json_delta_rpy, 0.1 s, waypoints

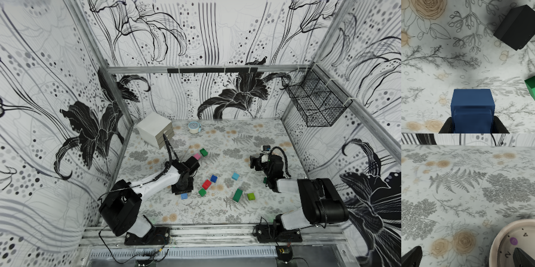R 372 -289 80, 88 7 -48, 6 -100 -3, 91. L 183 143 73, -1 0 -100, 15 -99 0, 31. Camera -119 54 906, 64 0 -77, -2 -100 -1

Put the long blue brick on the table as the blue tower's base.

{"right": {"position": {"x": 0.0, "y": 0.0, "z": 0.1}}, "left": {"position": {"x": 37.4, "y": 73.8, "z": -15.0}, "rotation": {"roll": 0.0, "pitch": -1.2, "yaw": -5.0}, "grip": 0.00}}
